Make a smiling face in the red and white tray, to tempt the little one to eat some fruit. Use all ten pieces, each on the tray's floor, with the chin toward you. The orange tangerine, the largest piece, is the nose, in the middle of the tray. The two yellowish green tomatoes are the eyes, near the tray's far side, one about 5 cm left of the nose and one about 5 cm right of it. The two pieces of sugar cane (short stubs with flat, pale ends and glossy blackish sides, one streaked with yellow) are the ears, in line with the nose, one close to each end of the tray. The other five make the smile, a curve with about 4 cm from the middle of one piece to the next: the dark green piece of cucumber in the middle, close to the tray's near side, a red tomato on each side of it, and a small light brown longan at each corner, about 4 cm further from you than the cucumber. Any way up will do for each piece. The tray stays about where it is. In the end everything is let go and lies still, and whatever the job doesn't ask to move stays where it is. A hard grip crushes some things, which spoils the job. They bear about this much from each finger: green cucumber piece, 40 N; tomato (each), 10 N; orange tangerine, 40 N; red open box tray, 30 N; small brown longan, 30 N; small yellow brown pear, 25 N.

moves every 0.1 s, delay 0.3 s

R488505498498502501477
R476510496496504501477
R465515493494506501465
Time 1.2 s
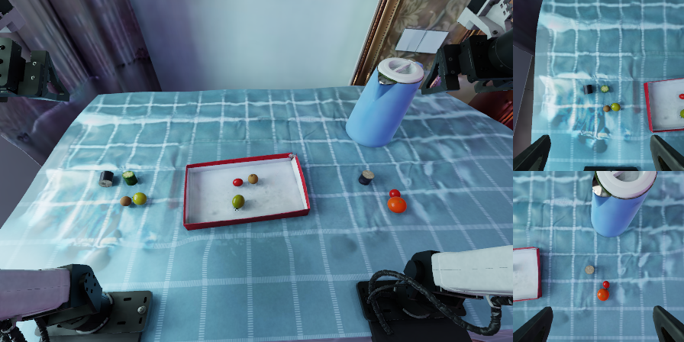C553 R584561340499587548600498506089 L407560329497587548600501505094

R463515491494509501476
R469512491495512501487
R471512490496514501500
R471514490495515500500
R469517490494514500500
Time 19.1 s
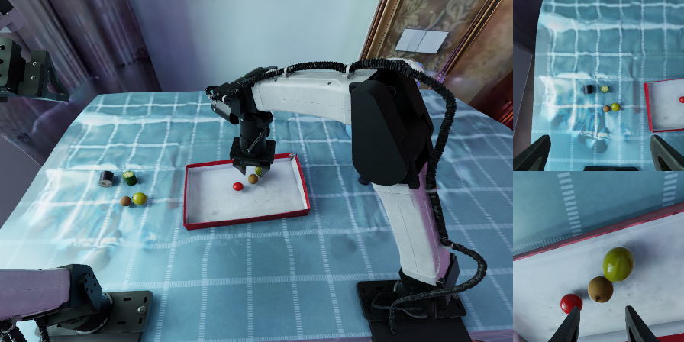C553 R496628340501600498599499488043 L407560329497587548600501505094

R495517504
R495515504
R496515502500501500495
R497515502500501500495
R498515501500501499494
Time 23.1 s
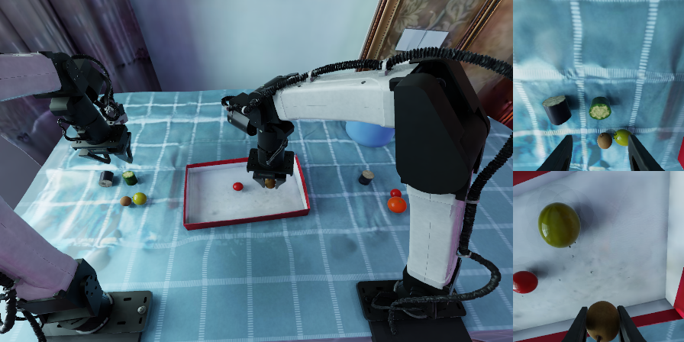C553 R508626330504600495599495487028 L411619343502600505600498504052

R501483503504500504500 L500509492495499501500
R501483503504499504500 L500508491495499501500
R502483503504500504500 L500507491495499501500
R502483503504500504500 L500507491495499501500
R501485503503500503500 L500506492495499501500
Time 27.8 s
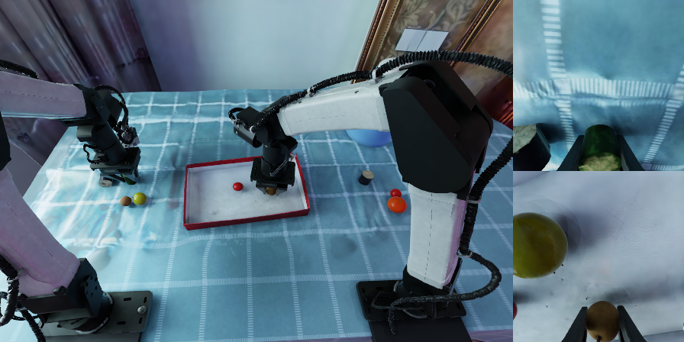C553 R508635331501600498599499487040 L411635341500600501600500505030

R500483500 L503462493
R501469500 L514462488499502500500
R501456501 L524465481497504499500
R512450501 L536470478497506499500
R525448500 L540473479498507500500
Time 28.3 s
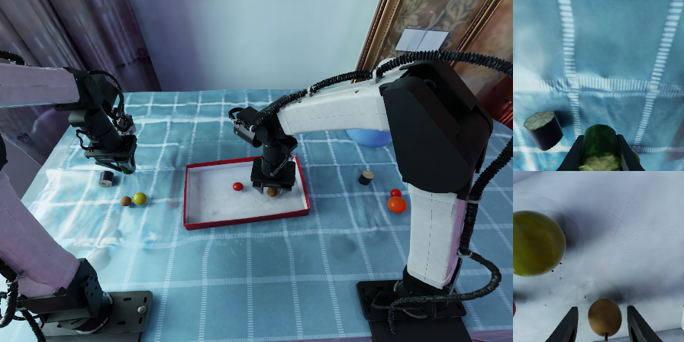C553 R509634330502600497599498487046 L412625343500600502600500504030

R529454498 L534479480499505500500
R537464496 L532485481499504500500
R543476492 L531489481499503500500
R546483490 L531491481499503500500
R547484493 L532493479499503500500
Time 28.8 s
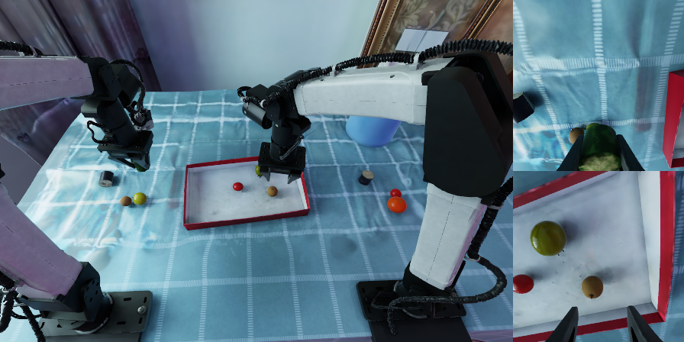C553 R514621333499600500599501486046 L427619339500600501600500493030

R545485494 L532494478498503500500
R544486494501497500500 L530495477498503500500
R544488495501497501500 L530496477498503500500
R543488496502496501500 L530496477498503500500
R541489497502496501500 L529496478498503500500
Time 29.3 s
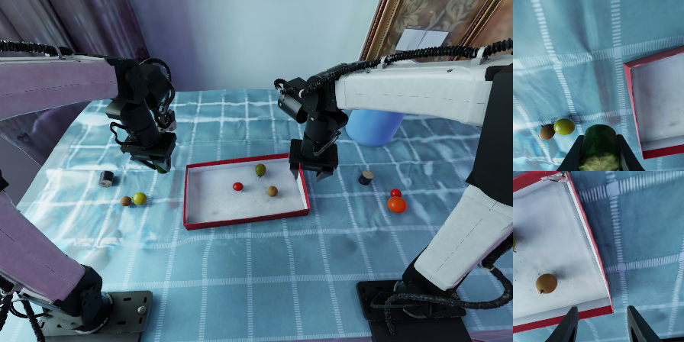C553 R535619331501600497599499484046 L444617335500600501599500484030

R541489497502496501500 L530496479498503500500
R541490498502496501500 L531496481498503500500
R540491498502496501500 L530496483498503500500
R541491497502495501500 L531497485498503501500
R541491497503495501500 L532500485498503501500
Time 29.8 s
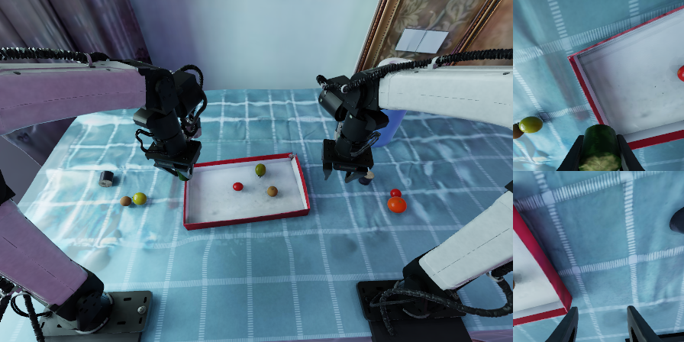C553 R553618331501600496599499483046 L458617329501600502597500476030

R540491497503495501500 L530503485497503502500
R540492497503495501500 L532504484497503502500
R540494498503495500500 L534504485497503502500
R540496498502495500500 L535505484497503502500
R531496499503494500500 L526505486497501502500
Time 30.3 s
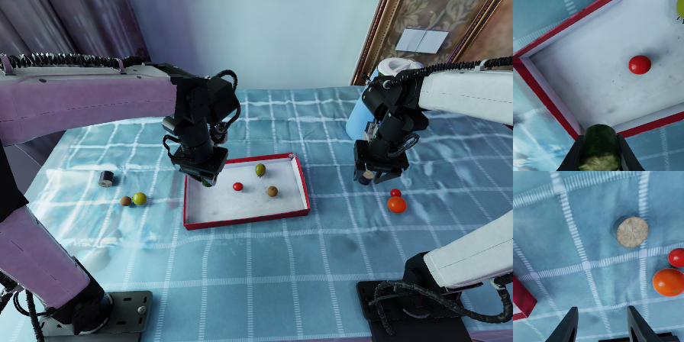C553 R568618330500600497599500483046 L472616326502600502595499469030

R526497501504494500500 L520507488497500502500
R522500501504495500500 L516508490497500502500
R521500503504496500500 L516508490498501502500
R518500504504497500500 L514508491
R514499505504496500500 L512506493
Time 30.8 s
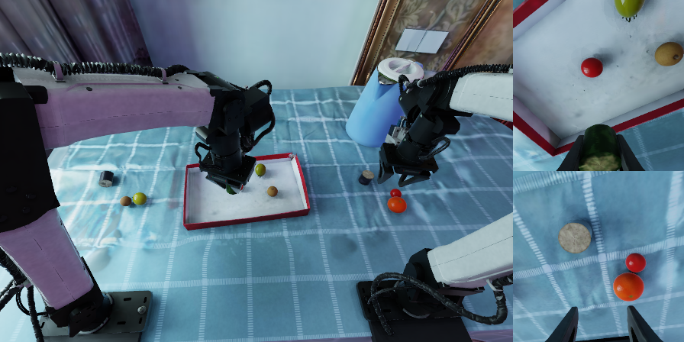C553 R582620328499600495599500485046 L485618322502600502594499465030

R511500504504497500500 L509505496499500501500
R510501504503497500500 L508505497
R509501504503498500500 L507505496
R509501504 L508505497499501501500
R509502504 L508505497
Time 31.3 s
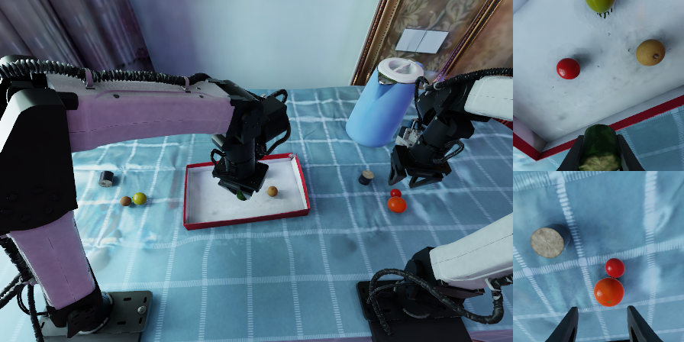C553 R588621328499600497599500486046 L490620320501600501593500463030

R507502503 L507504498
R504501503 L503503498
R501501503 L501502498
R500500503 L500502498
R500500503 L500502498
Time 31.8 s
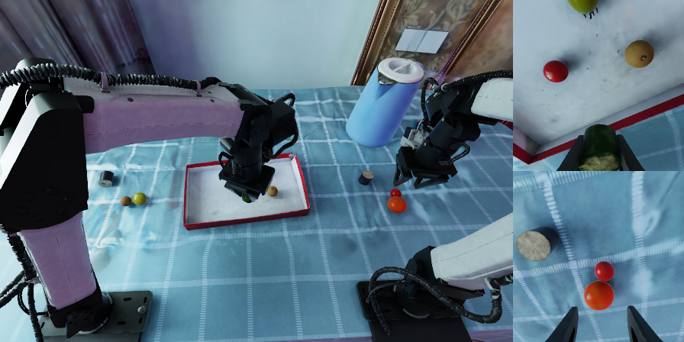C553 R591621329499600498599500487046 L493621319500600500593500462030

R500500503 L500502499
R500500503 L499502499
L499502499
hold
hold
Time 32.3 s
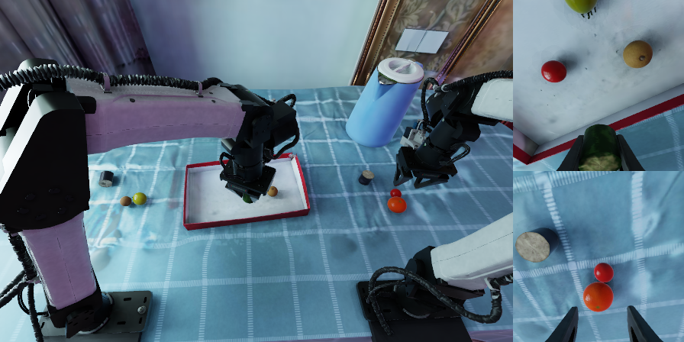C553 R591621329500600499599500488046 L494622319500600500593500462030

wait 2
R503505503 L501506500500498500509
R506511507 L502511501500496500500
R506516506 L502515501500495500500
R503517505 L502518501500494499500
R501516503 L501520500500496499500
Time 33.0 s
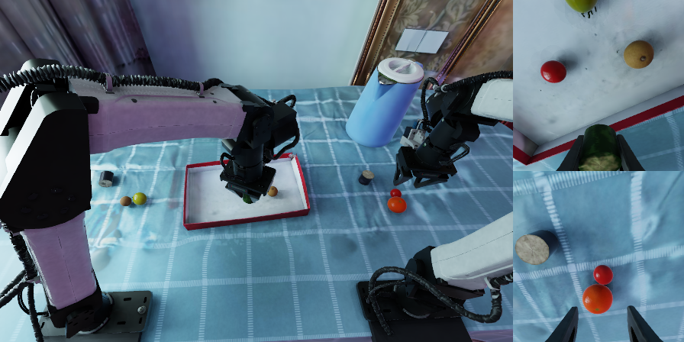C553 R592624330499600498599500487046 L494623319499600500593500464030

R500516503 L500522499
R500517503 L501522500
R500517503 L501522500
R500517501 L499521499
R499517500 L497521497
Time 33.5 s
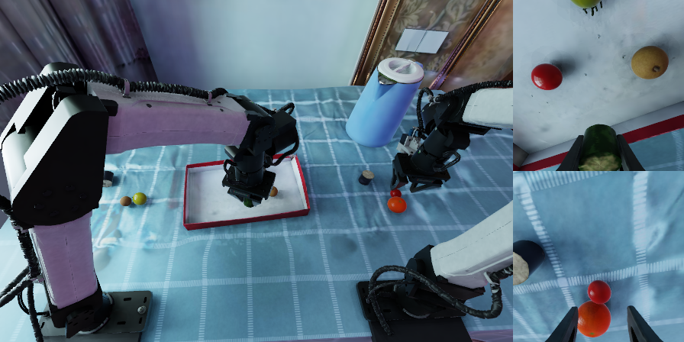C553 R593630330499600498599500487046 L494628319499600499595501468030

R499511500 L497516497
R500506502 L499510499
R500501504501500500495 L501506500
R500500503501500500495 L500505500
R499500501500500500495 L499505499
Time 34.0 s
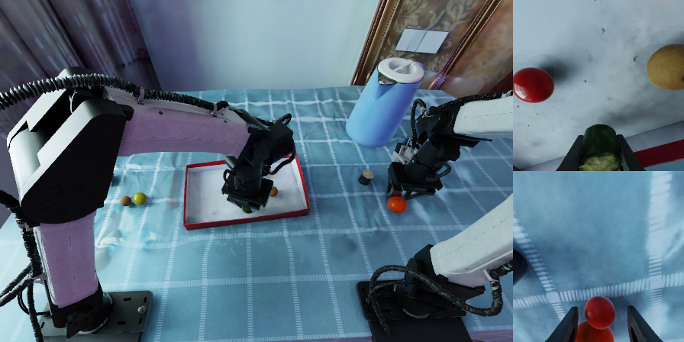C553 R593636329499600498599500488046 L493633318499600499595501468030

R499499501501500500495 L499505499
R499499501500500500495 L499504499
R499499501500500500495 L499502500
R500499501500500500495
R500499500500500500495
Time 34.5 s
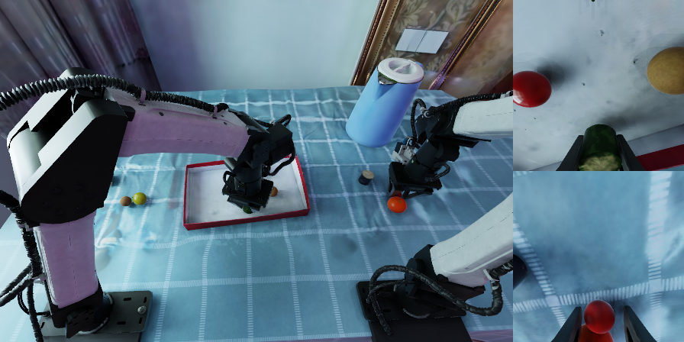C553 R593636330500600499599500488037 L493634318500600500595500468030

R500499500500500500495
R500499501500500500495
R500499500500500500495
R500499500500500500495
R500499501500500500495
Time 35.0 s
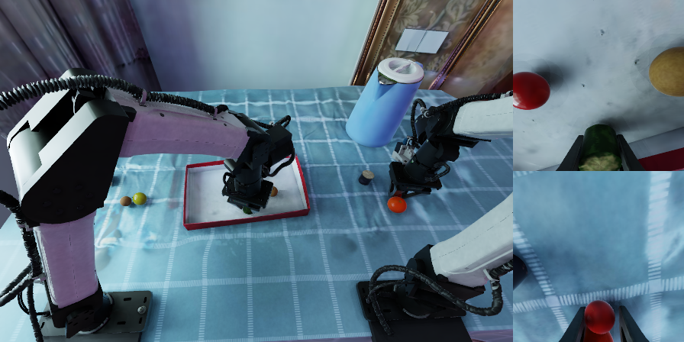C553 R593636330500600499599500488028 L493635318500600500595500468030

R500499500500500500495
R500499500500500500495
R500499500500500500495
R500499500500500500495
R500499501500500500495
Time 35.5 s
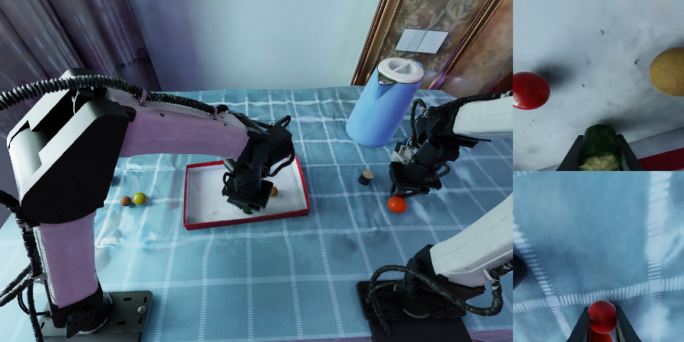C553 R593636330500600499599500488020 L493635318500600500595500468030

R500499500500500500495
R500499500500500500495
R500491500500500500509 L500499499500500500514
R500483500 L500498499500500500513
R499469500 L500490500500500500508
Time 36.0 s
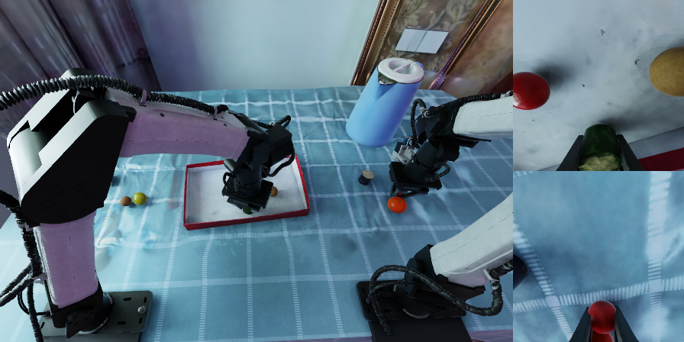C553 R593636330500600499599500488019 L493635318500600500595500468033

R498457498 L500483500
R498464496 L500483500
R487465492499502500500 L500469501
R476469488497503501500 L500456502
R463472487497504501500 L493452503501505498500
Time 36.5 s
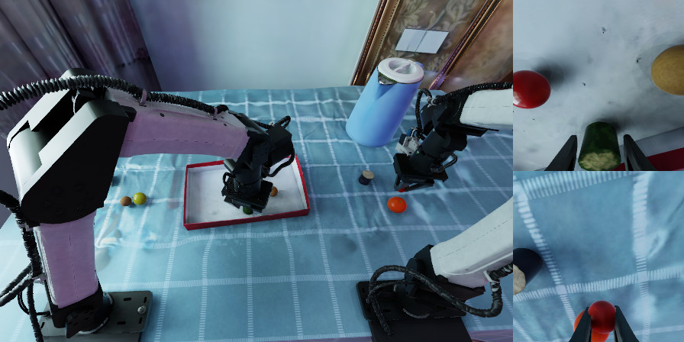C553 R593626333500600501599500488019 L493635318499600499595501468044

R458474489499505501500 L485453502501510498500
R465482489499506500500 L482462500501511499500
R465487490499508500500 L474470502500515500505
R463490491500509500500 L468476502500519500505
R467490493501508500500 L468480502500519500500
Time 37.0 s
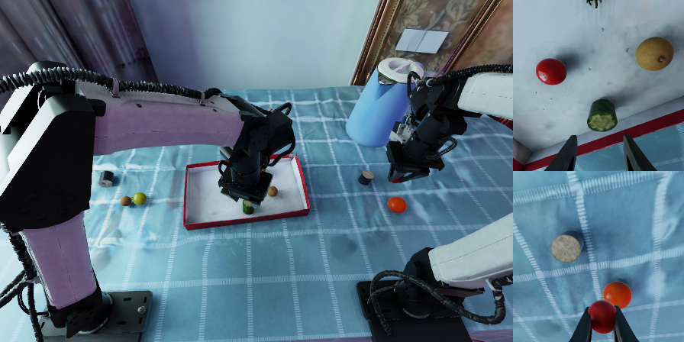C553 R580618330500600499599500488019 L490623318500600500593500462045

R465491493501509500500 L464484500500521501500
R463492493501510501500 L464486500500523501500
R467493494501508501500 L468489499500521501500
R465493495501509501500 L466489501500522500500
R463494495501510500500 L464490502500524500500
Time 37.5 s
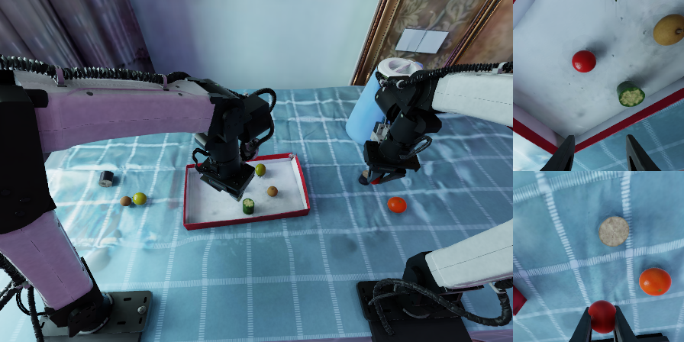C553 R565617328500600498599499484019 L479619320500600500583500444048

R466495495500508500500 L468490502501521500500
R465498494499508500500 L468490502501522499500
R464501494498509500500 L467491501501524499500
R468501493498508500500 L470492502501522499500
R465500494498508500500 L469492503501523499500
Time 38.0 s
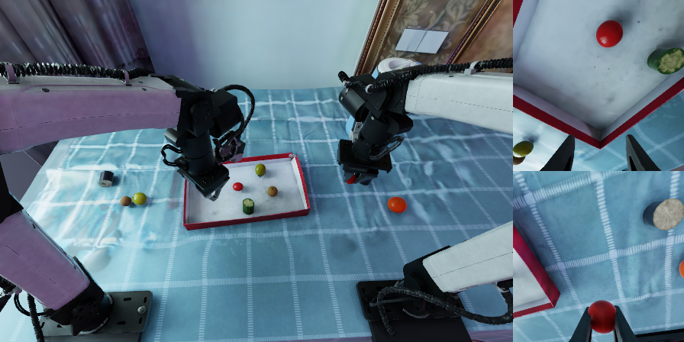C553 R552615328500600501598501479019 L468619321499600499571500429048

R463500495498509500500 L468492503501525499500
R466500495498508500500 L471493501501522499500
R465501493498508499500 L470492502502523499500
R464501492498509499500 L468493502502525499500
R468501493498508499500 L471493502502522499500
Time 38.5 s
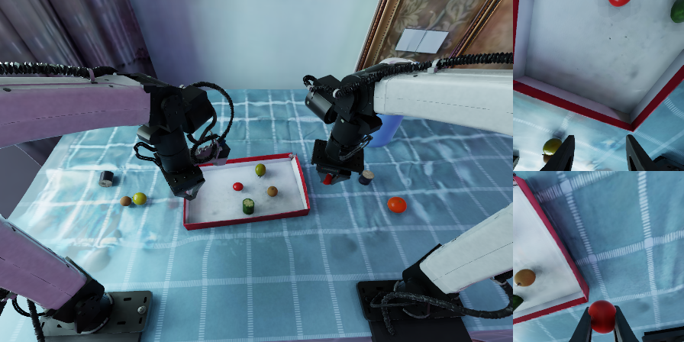C553 R537616327500600501597501475019 L455618322499600498553499415048

R467504493498507499500 L467495503502521499500
R466505493497508499500 L464497503502521499500
R461506493498507499500 L458498504502521499500
R468506492498506499500 L466497505503519499500
R474507492497506498500 L472499506504518499500
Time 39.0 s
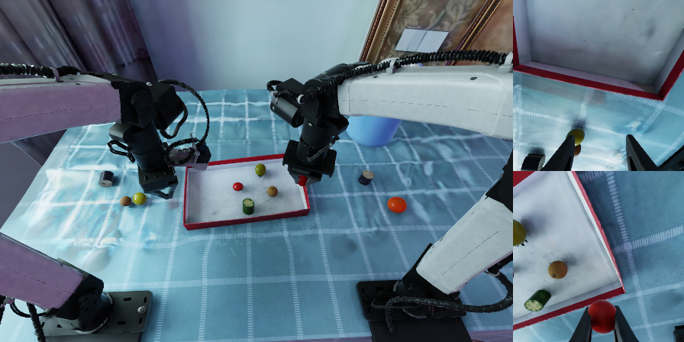C553 R520616326499600501595501469019 L440619322499600497532497405048

R479508494498506498500 L477500506504517499500
R480509494498505498500 L478501505503515499500
R484509493498504498500 L481500506504513500500
R486508495498503499500 L485500505503512500500
R488506496498503499500 L487500504503510500500
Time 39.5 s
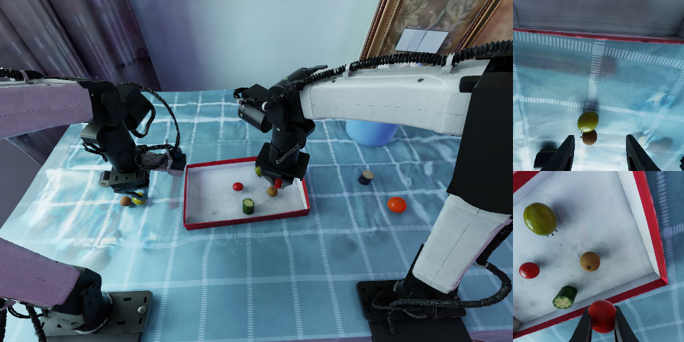C553 R509618324500600500594500465019 L429621323500600497518497402048

R490506496499503499500 L488499504503508500500
R489506495 L488500503503507500500
R490506495 L489499503502507500500
R489506497 L489499503502506500500
R492506498 L491499503502505500500
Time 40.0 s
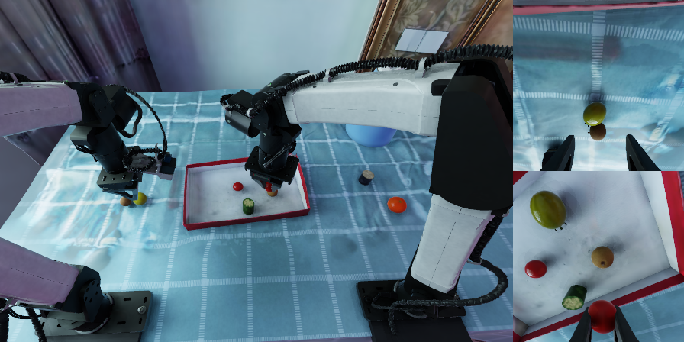C553 R505620324500600500593500463019 L425622323500600498509498400048

R494505498 L493499503502504500500
R496504497 L496498502502503500500
R497504497 L497498501501503500500
R497504497 L497498501
R497504498 L497498501
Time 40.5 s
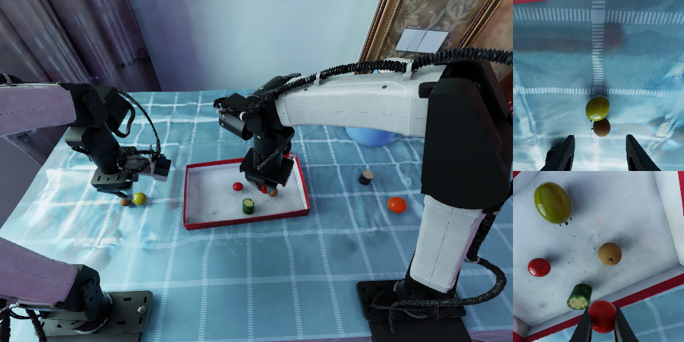C553 R504621324500600500593500463019 L423622324500600499506499400048

R498503498 L498498501
R499502499 L499498501
L500498501
L500498501
hold
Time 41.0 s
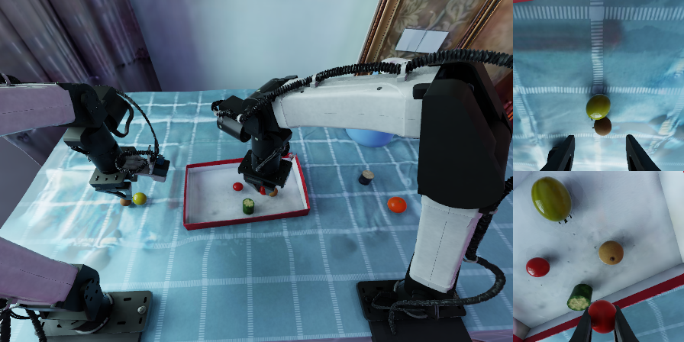C553 R503622323501600499593499462019 L422622324500600499504499400048

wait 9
R497505500499506500500 L500502502501505500500
R495511500499512500500 L500505503501511500500
R495515501500517500500 L500508504500517500500
R495517501500520501500 L501510505500520500500
R497517501501515502500 L501516503499521500500
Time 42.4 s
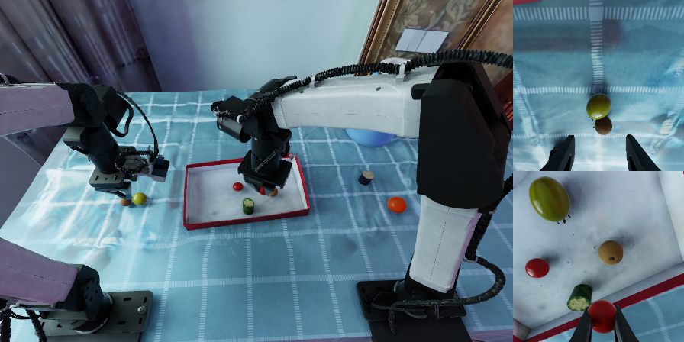C553 R503623323502600499591498459019 L422622324500600500501500400048

R500520499500510501500 L501522501499522501500
R502523498499505500500 L501527498497517501500
R502523498499503500500 L500530496496511501500
R503523497 L500530497496507500500
R506522496 L500529498497504500500
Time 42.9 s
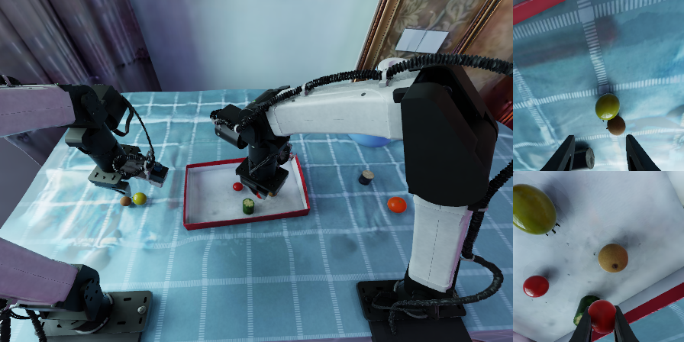C553 R501628324501600500583499445019 L422624326500600503479503402048

R505517496 L500529495497503500500
R503511497 L500529493497502500500
R502507498 L500524493497501500500
R503506498 L500518494497501500500
R504506497 L500514496497501500495
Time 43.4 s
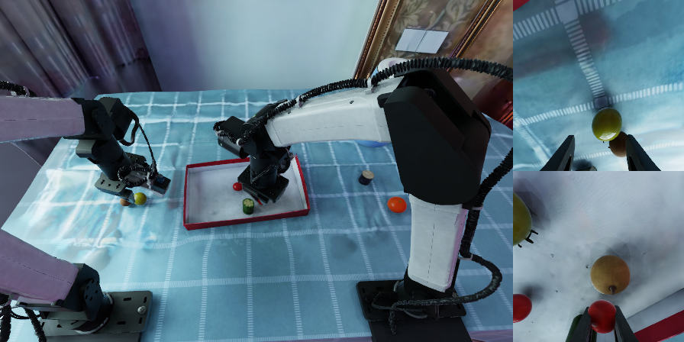C553 R502633323500600500583499444019 L422632326500600502474502403048

R504506497 L500513494497501500495
R504505497 L500513493496501500495
R502503499 L500513492496501500495
R502502499 L500510494496501500495
R501500500 L500506496498500500495
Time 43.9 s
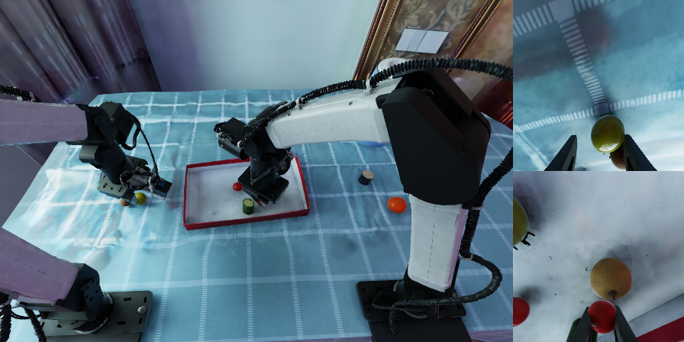C553 R503635323501600499583499444019 L422634326500600502474502404042

L500502499499500500495
L500501499499500500495
L500500499499500500495
L500500499500500500495
L500499500500500500495
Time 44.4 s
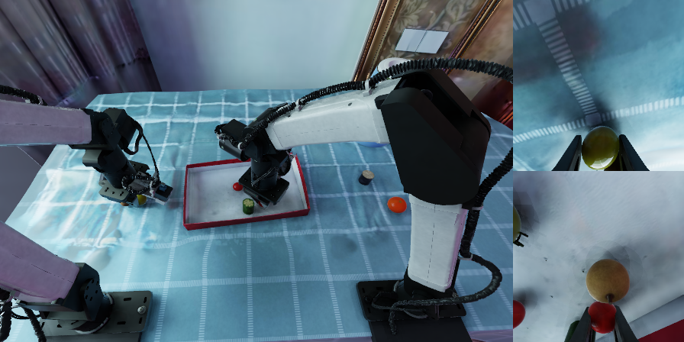C553 R503635323501600499583499444019 L422636325500600500473500404033

L500499500500500500495
L500499500500500500495
L500499500500500500495
L500499500500500500495
L500499500500500500495
